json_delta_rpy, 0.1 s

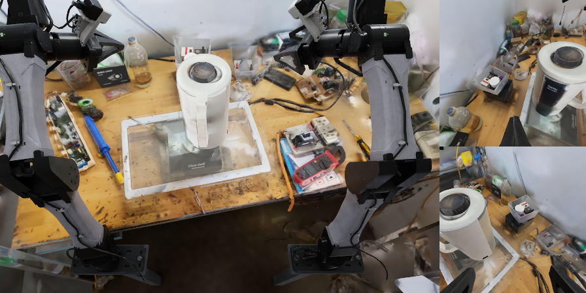R 431 -163 403, 49 72 -49, 84 -53 6, 82. L 424 242 403, 50 -75 -43, -85 -51 -11, 0. Camera -127 9 903, 49 -1 -87, -1 -100 1

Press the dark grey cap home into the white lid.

{"right": {"position": {"x": 0.8, "y": -2.8, "z": 0.2}, "rotation": {"roll": 0.1, "pitch": -0.5, "yaw": 0.2}}}
